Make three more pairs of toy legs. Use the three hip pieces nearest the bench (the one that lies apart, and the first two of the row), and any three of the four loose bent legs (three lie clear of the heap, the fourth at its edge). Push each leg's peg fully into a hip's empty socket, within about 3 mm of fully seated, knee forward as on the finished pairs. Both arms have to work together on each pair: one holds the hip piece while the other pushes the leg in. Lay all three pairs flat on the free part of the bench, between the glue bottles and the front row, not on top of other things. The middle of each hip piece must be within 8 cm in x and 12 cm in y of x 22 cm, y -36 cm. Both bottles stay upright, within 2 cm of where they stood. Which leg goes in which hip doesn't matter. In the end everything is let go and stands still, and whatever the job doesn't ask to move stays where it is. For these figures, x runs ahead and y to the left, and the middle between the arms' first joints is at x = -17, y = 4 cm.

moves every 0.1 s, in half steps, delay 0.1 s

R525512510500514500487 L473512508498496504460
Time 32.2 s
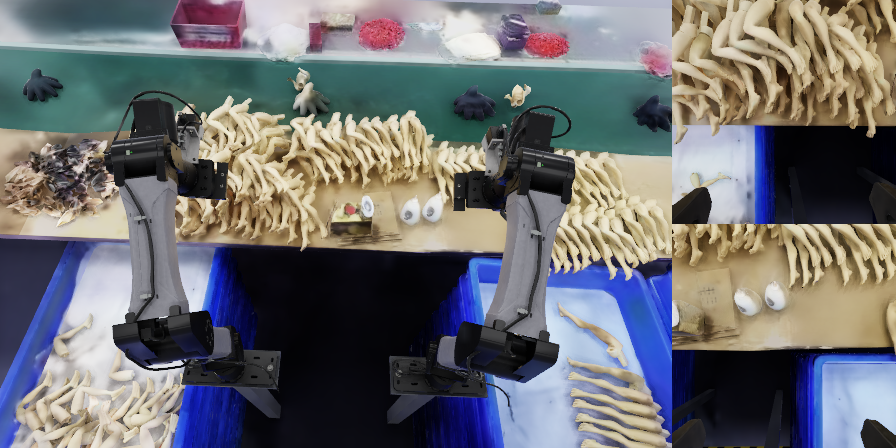C559 R576663366504589546600498496092 L438662372501587549600500499092

R550522522500528500487 L447524516497490506460
R554526526500530500493 L443528519497492508474
R567530531504538498500 L434534521497492508493
R577530530506542496500 L429534520497494512500
R570522526506540496500 L435526517499494512500
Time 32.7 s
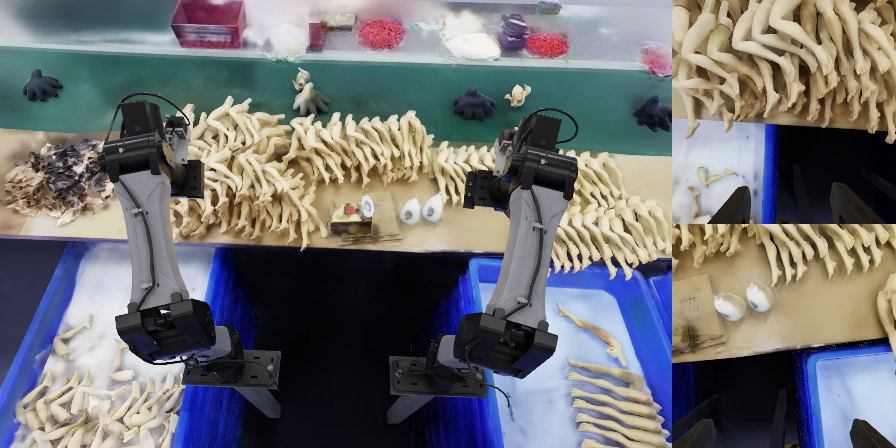C559 R583667368509590544598499482079 L430666373496588547600501506047

R576522526507542493500 L433530514497494512500
R582526525507544493500 L427532512497494512500
R576526520505540494500 L432530508497494510500
R582526519507542493500 L428534506495494510500
R584528517507544493500 L426536502495494512500
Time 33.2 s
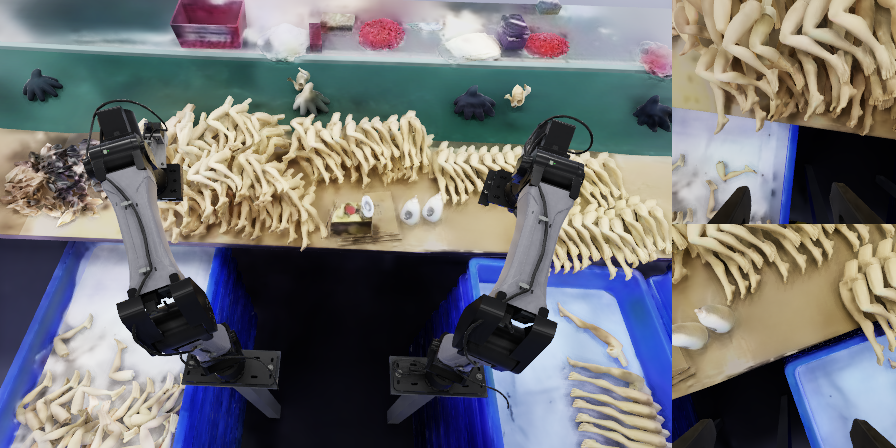C559 R595673371520589541592498460079 L417672375489589544599506513047

R575524512507540493500 L434532499495496510500
R581526507507542493500 L431538496493496511500
R585528505507544493500 L429540494493496511500
R577524504507540493500 L437538493493496509500
R580528499507542491500 L437544489491496507500
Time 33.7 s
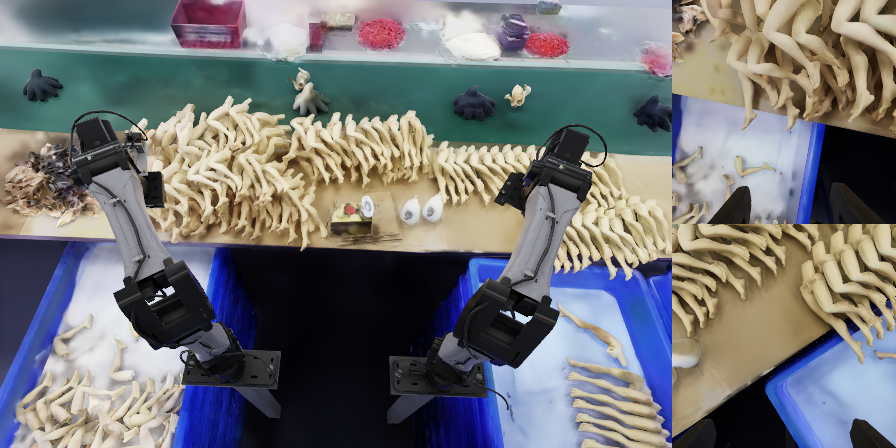C559 R608679371530588536580498440079 L404678373482590540598511519047

R584530495509544491500 L437550487488496505500
R578526494507540491500 L445546484490496505500
R581528489507544489500 L444554480488496503500
R585530487509546489500 L444556478486496503500
R575526486507540489500 L450550482488496503500
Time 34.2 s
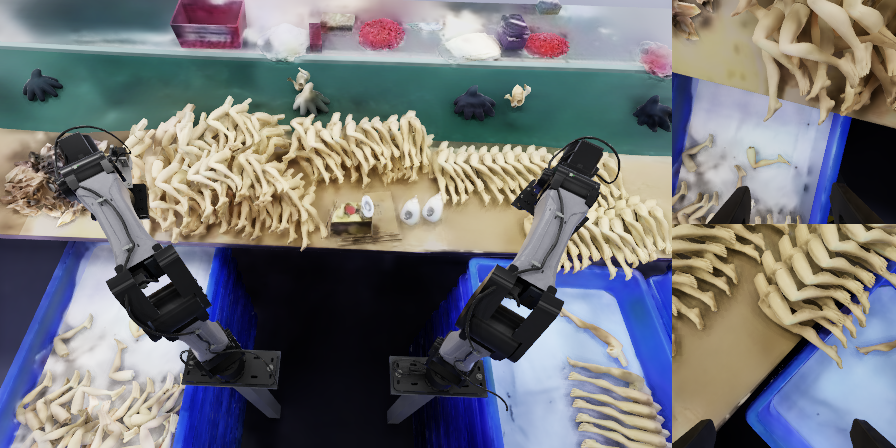C559 R620685368539587530564498423079 L393687370480592534596513524047

R579526480507542489500 L450558476486496501500
R580526475509544489500 L451560470486496499500
R572524476507540489500 L456554472488498499500
R576528470507544489500 L457560465486498499500
R578530468509546487500 L457562463486498497500
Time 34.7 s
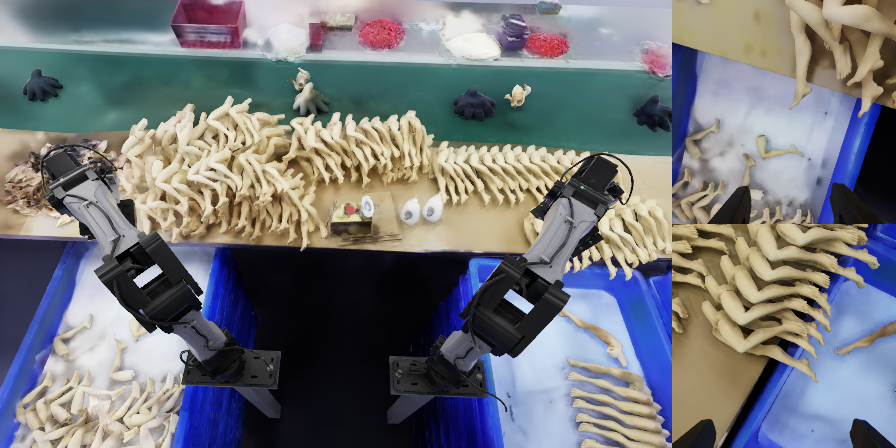C559 R632692363547585523544499410079 L384697365479594526595513528047

R568526468507540487500 L463556465488498497500
R571528462507542487500 L463560461488496497500
R573528458509544487500 L466564455486498495500
R565524461507540487500 L471556460488498497500
R564528453507544487500 L470562456486498495500
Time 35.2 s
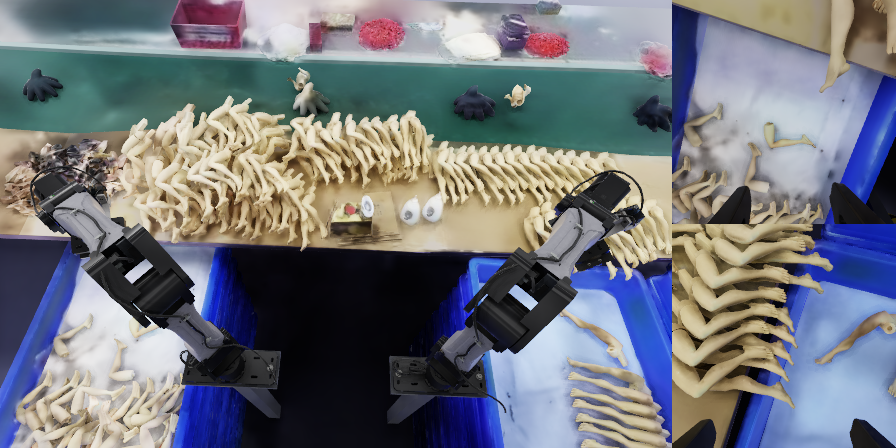C559 R642698356554583514523501403079 L377707358481596519594513531047

R566528448507546485500 L474568454486498495500
R558524453507540485500 L478560458488498495500
R560528445507544485500 L481570459490498495500
R559528441507546483500 L483576463490500495500
R552524448507540483500 L487568469492500495500
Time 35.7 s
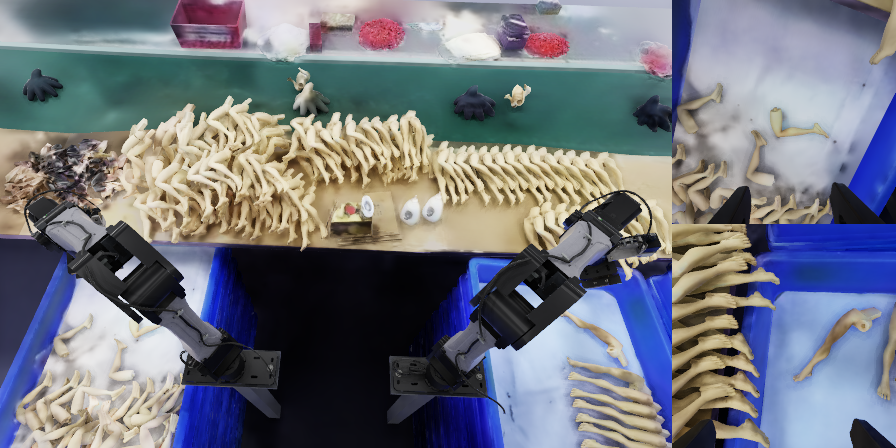C559 R651704347559581503500504400079 L372718351483598513593512534047

R551526440505542484500 L490576475492502497500
R551524436507544483500 L490580481494502498500
R547520440505540484500 L493574485
R545526432505542484500 L495580486
R542532428505544482500 L495582490
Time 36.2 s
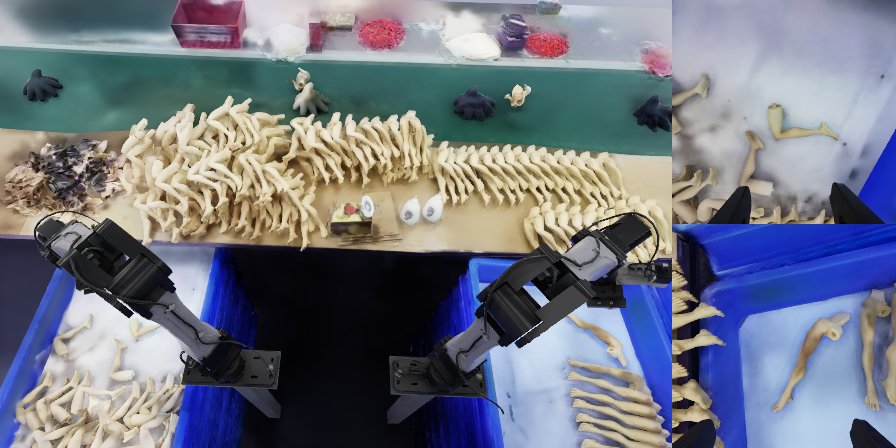C559 R658710336562578492478508403079 L371732347486599509593510534047

R537530435505542484500 L497574492
R533544441503538484500 L499574492
R530554449503532484500 L498570494
R526566450503532484500 L498574494
R523576462501524486500 L495578490496500498500
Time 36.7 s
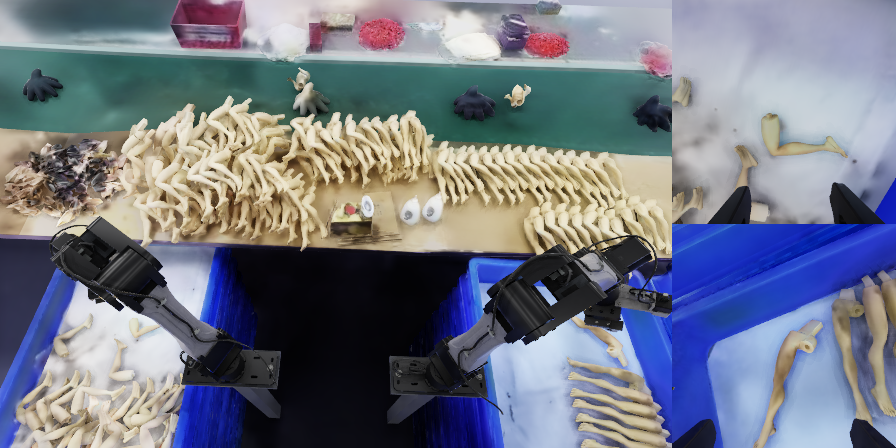C559 R661720326563576482460511409079 L371746347485598509593511534047

R522574478501518486500 L493576489496500496500
R521570490501512486500 L493572487496498496500
R519550492501510486500 L495554486496498496500
R518538499499506490500 L495546484496498494500
R518530505497506492500 L495540482493498493500
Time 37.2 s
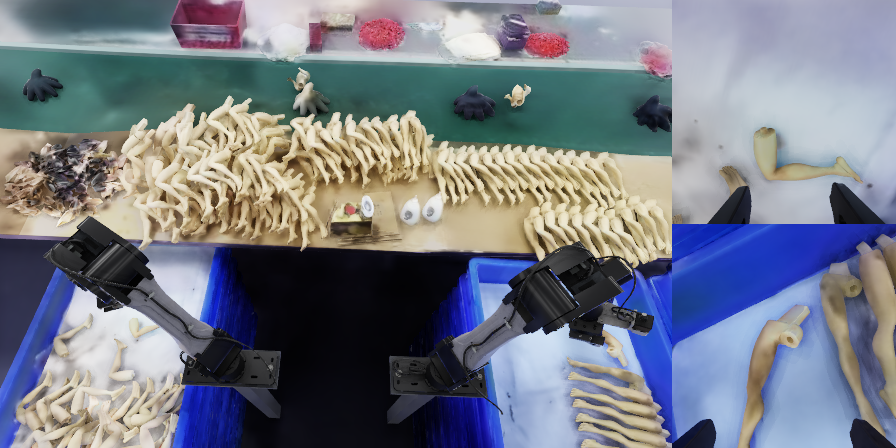C559 R662737324561576479455512411079 L369759346487599508593509535047

R515530507496504496500 L493538483493498493500
R513528507494504498500 L489530487496498494500
R515518511496504496500 L485522491496498496500
R519508514495502492500 L487518493
R523502514497502492500 L489518493
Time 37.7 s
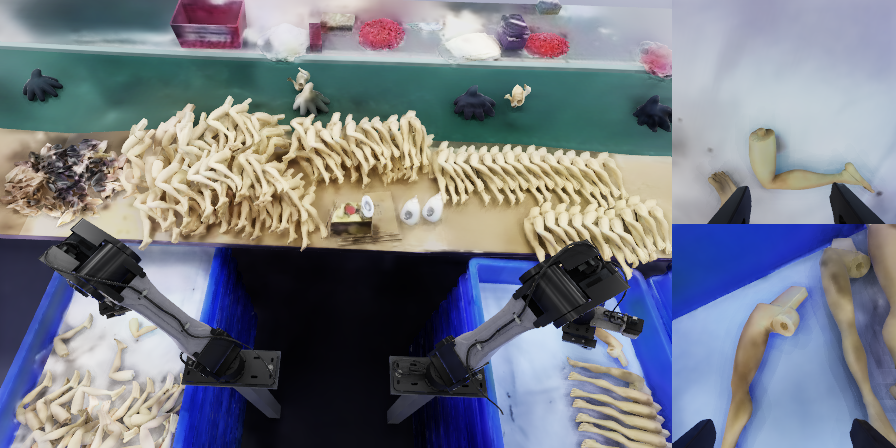C559 R661745324558578477455508411079 L369765344490599506592507537047

R525500512497504492500 L493518491496500496500
R525500510497504492500 L493518491496500494500
R521502510495504492500 L491518491496500494500
R517500509495504492500 L495514490496500496500
R519496507497504492500 L497510492
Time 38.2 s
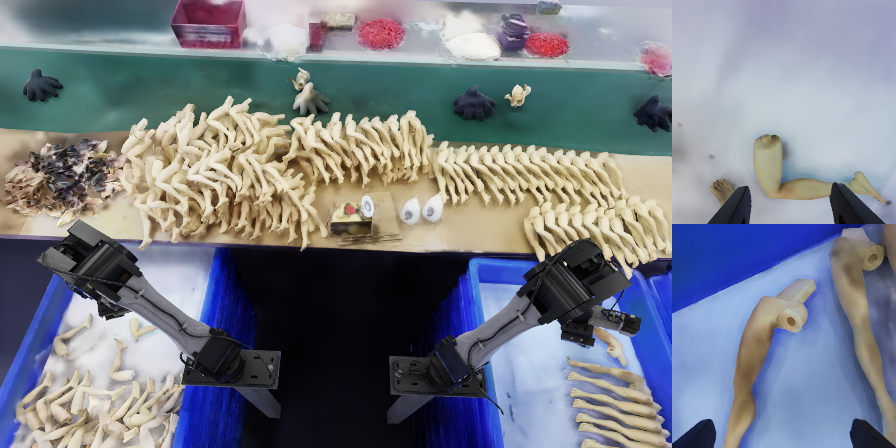C559 R662748326557579477456506411079 L367767344491599506592506538047

R520490504497504490500 L499508492
R520488504497504490500 L501508492
R520488502497504490500 L501508492496502496500
R520490502497504490500 L501508492496502496500
R516490503497504492500 L500506494
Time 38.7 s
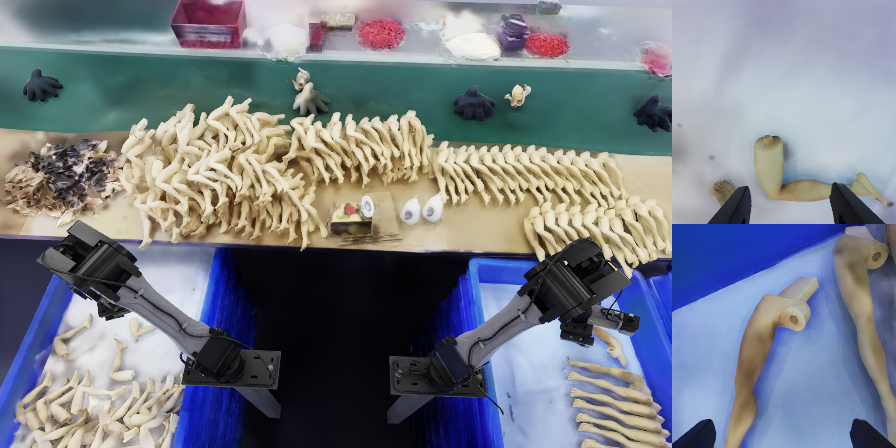C559 R662748326558578477456506410079 L367768343491599505592506538047

R510494501500504494500 L500502496
R504496500 L502500496
L506500496
L506502496
L508502497
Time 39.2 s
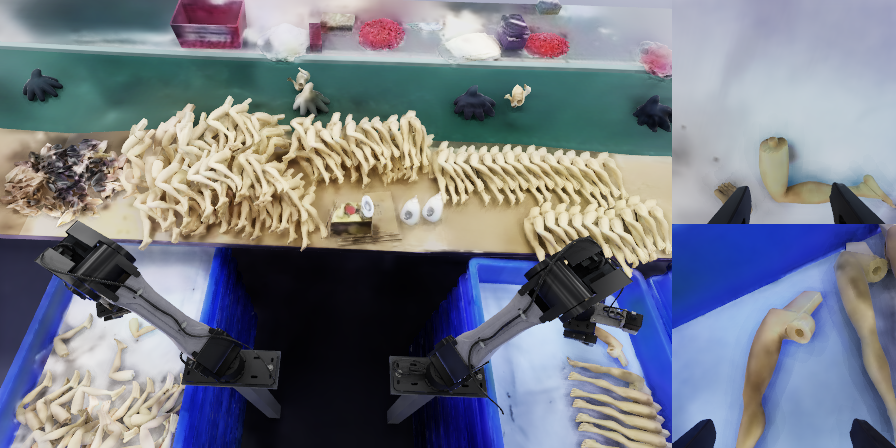C559 R664747326560576475455507411079 L366768343491599505592507538047

L506502498
L506500498
L504500500
hold
hold
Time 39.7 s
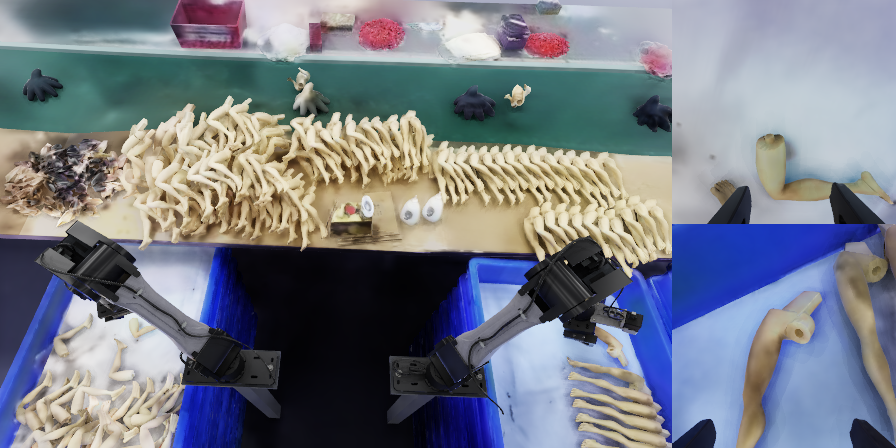C559 R664747326560576475454508411079 L367768343492600504592506538047

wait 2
R493518515496496504500 L491516487500494496500
R490534529495492508500 L484530471498488494500
R492530527497492506500 L486528473498490494500
R496526520497494506500 L494530474498490494500
R501522512496496504500 L495528482498494494500
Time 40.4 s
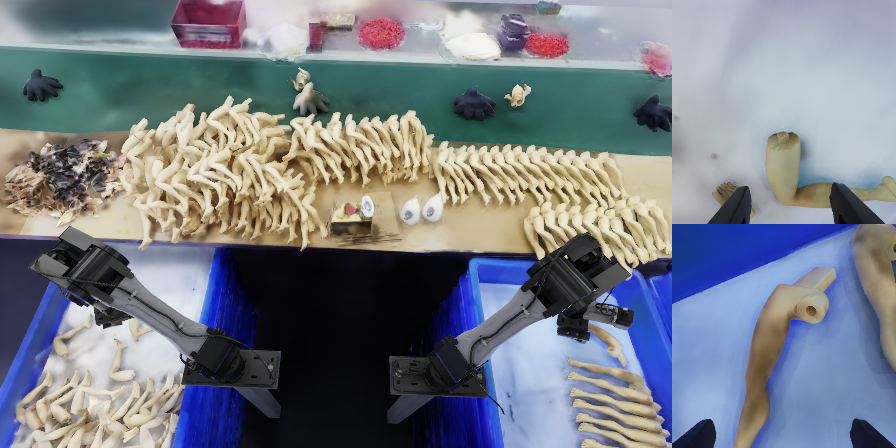C559 R662752330558577476457504410079 L365772339494600502591504542047

R503518510 L493524491500496496500
R500522506498498504500 L497526492498496496500
R502518504498498504500 L500524496
R506518503 L500524500500498496500
R506512503 L500516500
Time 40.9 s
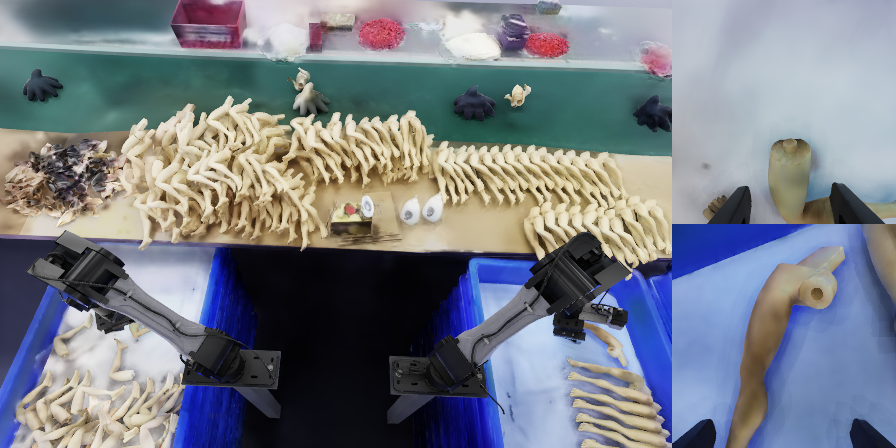C559 R662757330556579475458501409079 L364777337498600501590502543047

R506510503498500502500 L498514500
R506510503 L498514500500498498500
R506512503498500504500 L498518500
R500516500 L498520500500498498500
R498514500 L502518498
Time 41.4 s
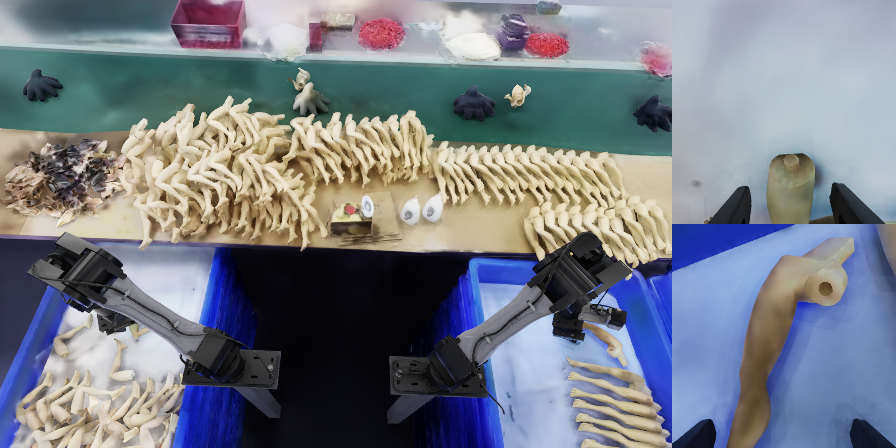C559 R663759331555579474458500409079 L364780337499600500590501543047

R498510500 L500512500
R498506500 L498506500
L496502500
L496502500
L496502500
L496502500
L496502500
L496502500
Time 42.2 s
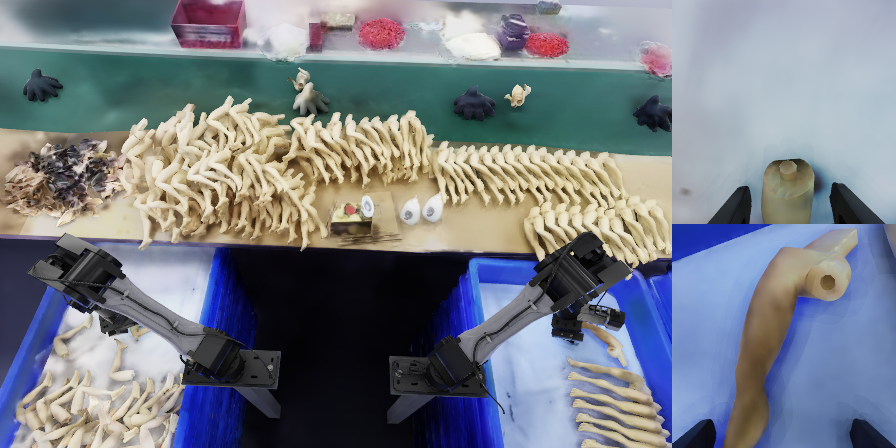C559 R663761331555580474458499409079 L365782337500600499590500543047

L496502500
L496502500
L496502500
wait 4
R498500498498498502460 L500502498500500498460
R498502498498498502460 L500502500500500498460
R496502498498498502460 L506502500500500496476
